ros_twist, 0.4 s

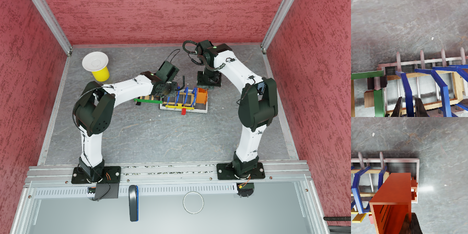R 348 -178 131, 10 -1 -99, -12 -99 0, 3. L 375 -11 85, 47 -23 -85, -22 -97 15, 15. Camera -195 -17 917, 46 -2 -89, -3 -100 0

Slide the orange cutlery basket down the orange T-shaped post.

right_twist: {linear: {x: -0.001, y: -0.002, z: 0.001}, angular: {x: 0.00, y: 0.00, z: 0.00}}
right_gripper: {position: 0.000}
left_twist: {linear: {x: 0.000, y: 0.000, z: 0.000}, angular: {x: 0.00, y: 0.00, z: 0.00}}
left_gripper: {position: 0.015}
